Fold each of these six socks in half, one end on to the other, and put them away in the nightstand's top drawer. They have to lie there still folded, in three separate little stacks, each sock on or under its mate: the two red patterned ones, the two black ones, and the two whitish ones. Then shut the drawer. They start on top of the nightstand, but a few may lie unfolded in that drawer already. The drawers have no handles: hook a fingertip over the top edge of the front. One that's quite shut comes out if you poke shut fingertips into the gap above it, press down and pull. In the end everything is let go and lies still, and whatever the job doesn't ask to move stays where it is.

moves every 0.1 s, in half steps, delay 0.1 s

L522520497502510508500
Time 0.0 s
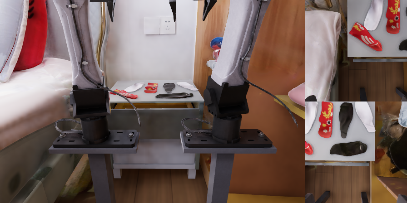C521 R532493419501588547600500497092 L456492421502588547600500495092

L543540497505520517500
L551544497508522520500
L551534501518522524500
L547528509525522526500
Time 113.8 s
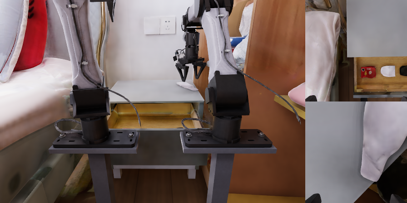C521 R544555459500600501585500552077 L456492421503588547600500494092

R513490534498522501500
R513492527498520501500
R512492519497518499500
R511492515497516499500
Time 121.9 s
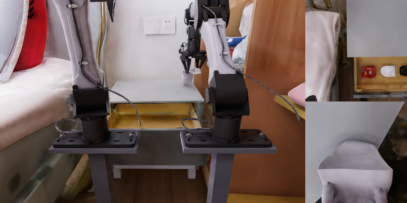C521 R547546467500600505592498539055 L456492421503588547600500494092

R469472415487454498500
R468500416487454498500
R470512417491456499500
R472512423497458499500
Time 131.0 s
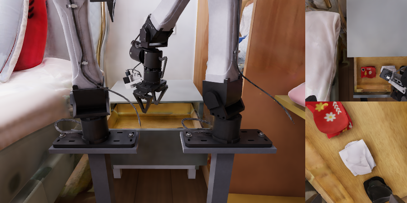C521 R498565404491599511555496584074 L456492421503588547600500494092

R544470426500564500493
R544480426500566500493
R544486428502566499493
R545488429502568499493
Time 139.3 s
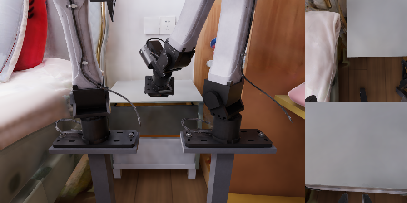C521 R505558423493562579600509501028 L456492421503588547600500494092

R545524436472508477540
R545548448474506477540
R538548453477504480524
R530538461483502484509
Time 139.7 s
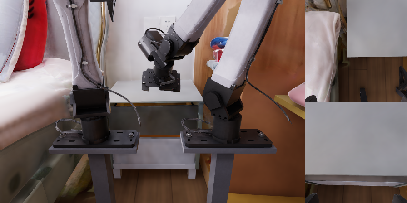C521 R508554418497565576600506499086 L456492421503588547600500494092

R527534464485502486500
R524530469486502490500
R521526473489502491500
R519522480491502492500
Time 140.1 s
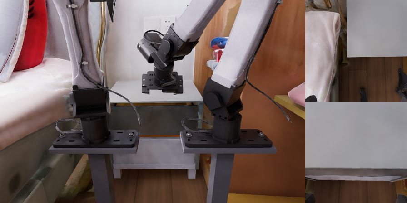C521 R509556416500568573600503497091 L456492421503588547600500494092

R512514486494500494500
R506506494
hold
hold
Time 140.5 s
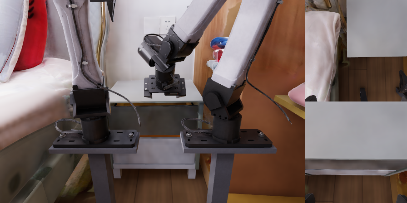C521 R511559413502571571600500497091 L456492421503588547600500494092

hold
hold
hold
hold
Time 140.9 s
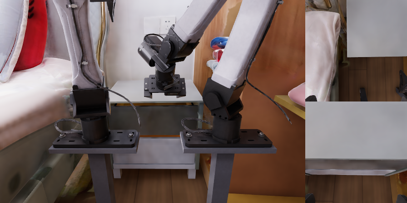C521 R511559413502571571600500497091 L456492421503588547600500494092

hold
hold
hold
hold
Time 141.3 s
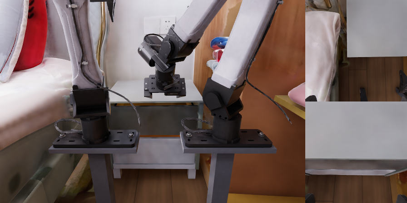C521 R511559413502571571600500497091 L456492421503588547600500494092

hold
hold
hold
hold
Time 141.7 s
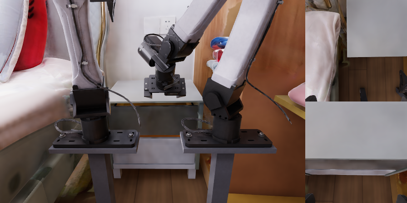C521 R511559413502571571600500497091 L456492421503588547600500494092

done
